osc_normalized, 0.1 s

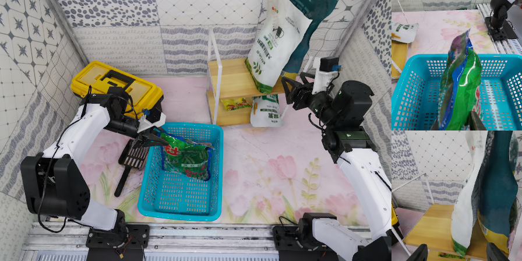R 373 -238 349, 92 39 -8, 38 -92 -12, 64. L 249 143 215, -6 -86 -50, -100 7 0, 27. Camera -127 25 842, 55 3 -84, 2 -100 -3

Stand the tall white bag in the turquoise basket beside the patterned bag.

[0.011, -0.012, 0.014, 0.001, 0.003, -0.014, -0.43, 0.000, 0.000, 0.000, 0.000, 0.000, 0.000, 1.00]
